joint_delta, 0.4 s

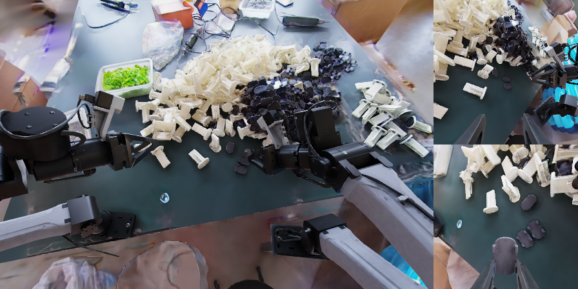R joints 19 52 36 -39 -31 3, 193 -143 137, 28 66 -70, 52 -71 -46, 27. L joints -54 37 47 -39 -2 -40, 158 112 256, 55 -67 -50, -41 -74 54, 43. Camera -44 -80 628, 48 8 -87, 8 -100 -5

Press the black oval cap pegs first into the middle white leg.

R465486524549279470496 L371473345836402447499
